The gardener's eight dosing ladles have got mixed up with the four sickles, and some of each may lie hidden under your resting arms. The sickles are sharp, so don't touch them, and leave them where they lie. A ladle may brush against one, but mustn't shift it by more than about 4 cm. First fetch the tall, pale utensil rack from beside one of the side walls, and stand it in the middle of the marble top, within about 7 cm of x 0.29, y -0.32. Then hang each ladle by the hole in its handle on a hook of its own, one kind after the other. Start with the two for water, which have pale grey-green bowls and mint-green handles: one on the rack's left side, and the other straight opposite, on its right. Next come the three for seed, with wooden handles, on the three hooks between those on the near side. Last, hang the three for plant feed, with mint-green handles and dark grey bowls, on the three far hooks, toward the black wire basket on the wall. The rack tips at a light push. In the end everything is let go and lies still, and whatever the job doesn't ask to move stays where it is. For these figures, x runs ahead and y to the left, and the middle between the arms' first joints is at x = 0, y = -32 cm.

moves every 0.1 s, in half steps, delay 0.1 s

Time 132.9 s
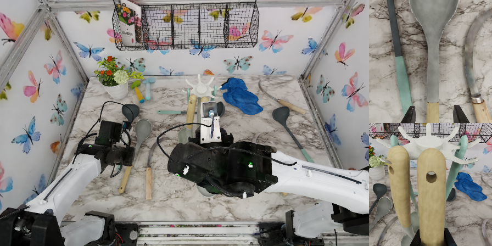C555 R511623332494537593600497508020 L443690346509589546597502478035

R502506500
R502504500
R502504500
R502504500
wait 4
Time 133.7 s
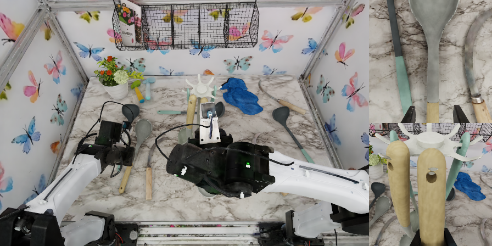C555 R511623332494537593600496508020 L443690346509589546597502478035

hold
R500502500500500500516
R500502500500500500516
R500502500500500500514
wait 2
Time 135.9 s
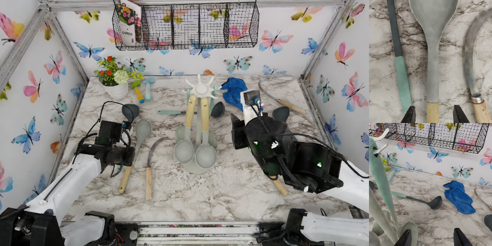C555 R536625345479533592596490525044 L443690346509589546597502478035

R478478549529452508500
R470466548538444511500
R476468550543442508500
R471462540549438505500
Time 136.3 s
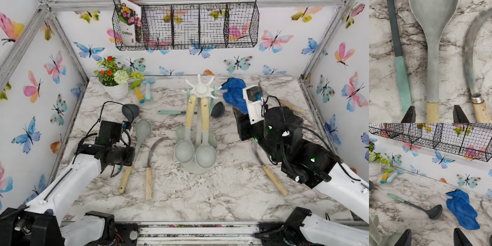C555 R542632358467526591592486537044 L443690346509589546597502478035

R453446525555434503500
R446442515557432500500
R449450511556434496500
R457456508556436494500
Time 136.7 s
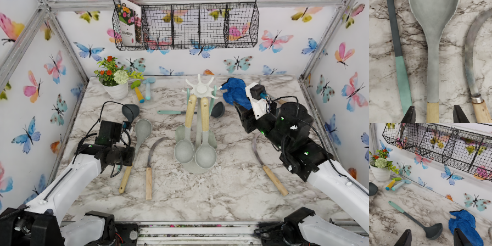C555 R539632365447511584581477554044 L443690346509589546597502478035

R466462503556436494500
R474466500556436494500
R479468493555436492500
R484468488557436492500
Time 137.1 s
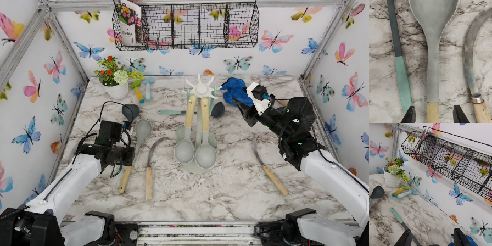C555 R540633370432501573569467564044 L443690346509589546597502478035

R485472482557436490500
R489476481557438490500
R483478480553442489500
R479474481551446487500
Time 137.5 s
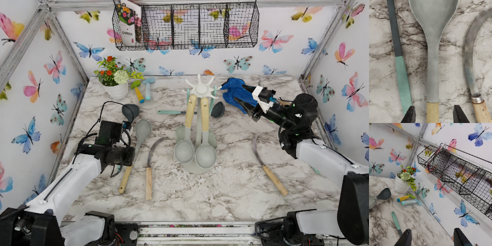C555 R541636374416491553550452572044 L443690346509589546597502478035

R479464477545458490500
R477464477535470491500
R475470479525478495500
R474476489520484495500
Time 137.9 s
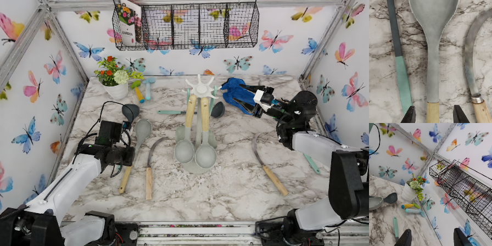C555 R539634372410487542541442570044 L443690346509589546597502478035

R475484497516486496500
R473488498511486494500
R473488498511486494500
R479488495510488497500
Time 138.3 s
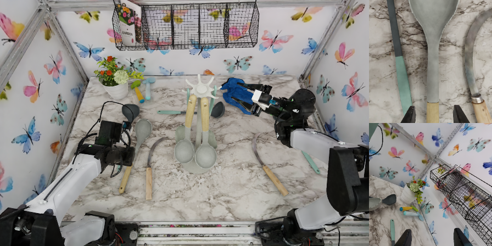C555 R537633373409487539538438569044 L443690346509589546597502478035

R483492494506490497500
R487494494504490497500
R489492491506492497500
R489490491506492497500
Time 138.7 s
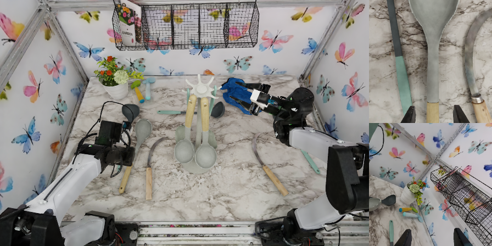C555 R536633374409487539538438569044 L443690346509589546597502478035

R489492491504492497500
R491492493504492497500
R493496495502494498500
hold
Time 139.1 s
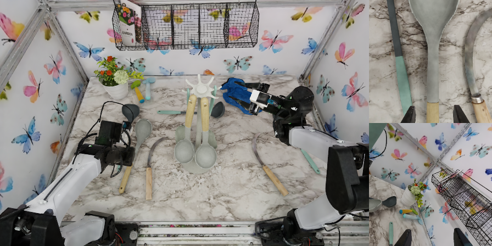C555 R535632373407487535535436568044 L443690346509589546597502478035

hold
hold
hold
hold
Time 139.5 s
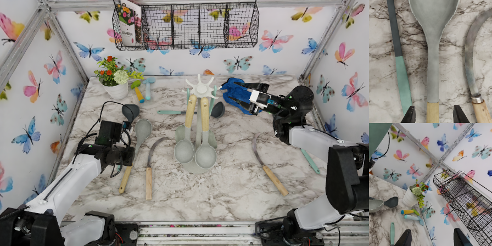C555 R535632372407487535534436569044 L443690346509589545597502478035

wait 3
L503512506492500501500
L505524509486500502500
L506542517478500503500
L509546525476500503500
L509530523484500502500
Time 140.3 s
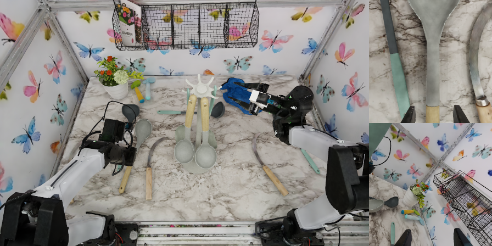C555 R535632372407487535534436569044 L443697347507593535597501477035

L509526521486500502500
L509522519488500502500
L509526521488500502500
L508522513490500501500
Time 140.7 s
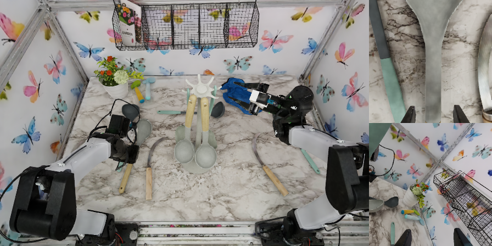C555 R535632372407487535534436569044 L444701349505596528597501477035

L508518511492500501500
L508514513494500501500
L508516513494500501500
L508518511492500501500
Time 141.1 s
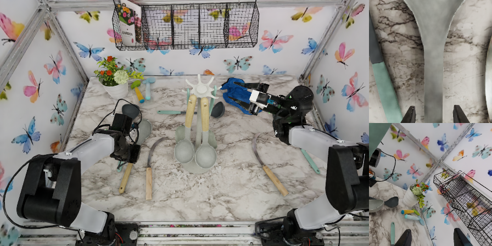C555 R535632372407487535534436569044 L444705350505597523597501477035

L508516511494500501500
L508516513494500501500
L508512511
L505506509498500500494
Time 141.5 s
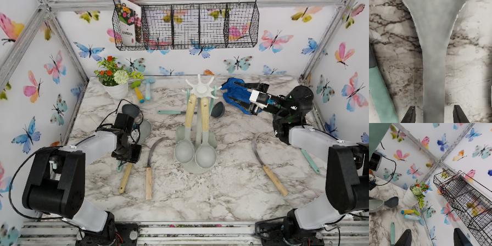C555 R535632372407487535534436569044 L444707350504598520597501477035

L505502509500500500494
L505500509
L507500509
L507500509
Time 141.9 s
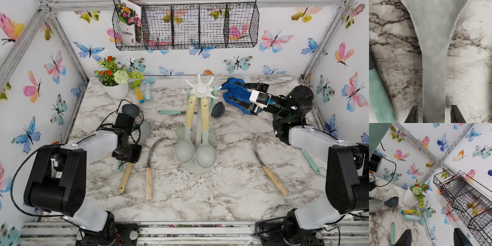C555 R535632372407487535534436569044 L444707351504598520597501477030

L505500507
L505502503498500500470
L502502500498498500470
L502502500500498500482
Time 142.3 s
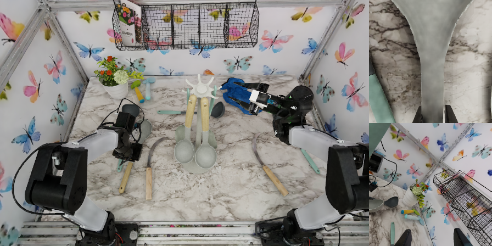C555 R535632373407487535534436569044 L445707351504598519597500477019

L500502498500500500482
L500502498500500500482
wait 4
L500492500
L500482500
L505466503500498498490
L509448509499496496490
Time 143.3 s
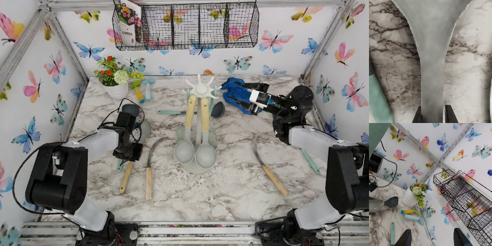C555 R535632373407487535534436569044 L445706352504598519598500478019

L525432519498490488490
L538422527497484480490
L557430531492476471490
L569446529487470463490
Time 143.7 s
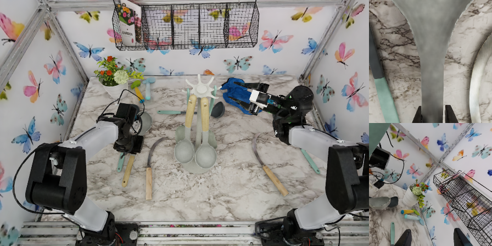C555 R535632373407487535534436569044 L449696358509597522598495483019

L572466523480468458490
L569474519476468455490
L563464518477470453490
L559454520479470448490
